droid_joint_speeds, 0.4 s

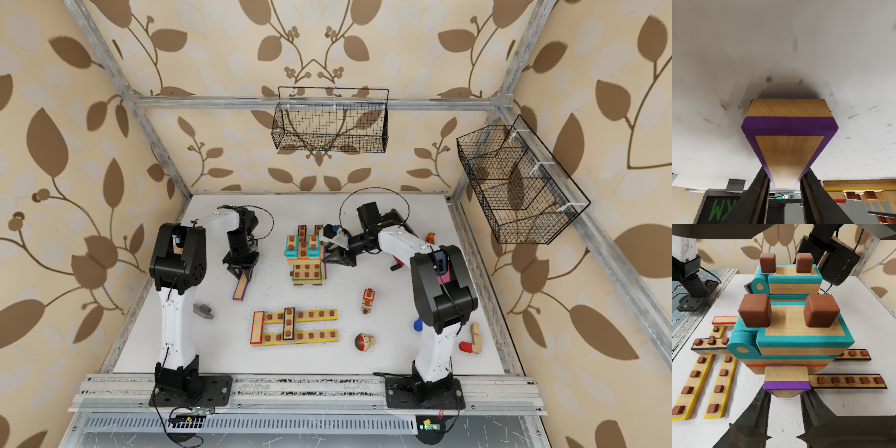R joints 19 107 73 -28 -55 -58, 346 -40 142, -3 87 -50, 100 3 0, 31. L joints -10 131 96 -75 2 -3, 340 241 15, -34 3 -94, -11 -99 0, 31. Camera -112 -76 867, 63 1 -78, 1 -100 0

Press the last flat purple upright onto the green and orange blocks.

[0.00, 0.00, 0.00, 0.00, 0.00, 0.00, 0.94, 0.00, -0.13, 0.27, -0.41, 0.00, 0.00, 0.93]
